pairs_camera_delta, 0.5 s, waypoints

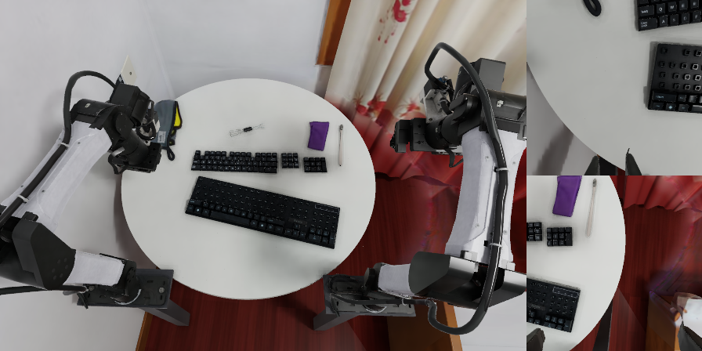R 332 -70 696, -2 7 100, 100 3 2, 92. L -285 -21 793, 1 32 95, 99 15 -6, 16. Camera 869, 2 -50 -86

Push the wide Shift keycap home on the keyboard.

L: position x=+70 y=+58 z=+85 rotation rx=-12.1 ry=-0.1 rz=+4.7 grip=+1
